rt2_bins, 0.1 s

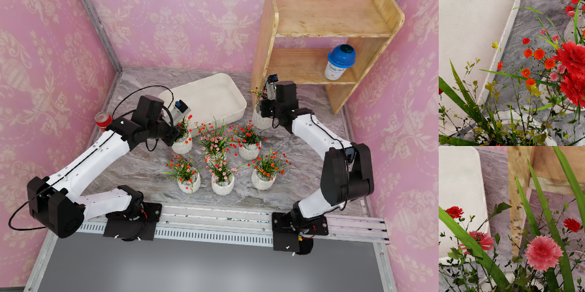R 425 -164 179, 75 25 -61, 31 -95 0, 18. L 258 147 191, 50 -47 -73, -68 -73 0, 19. Camera -193 -15 902, 49 2 -87, 7 -100 1

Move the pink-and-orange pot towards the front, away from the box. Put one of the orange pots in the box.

0 120 121 132 128 128 125 255 141 128 134 128 127 135 255
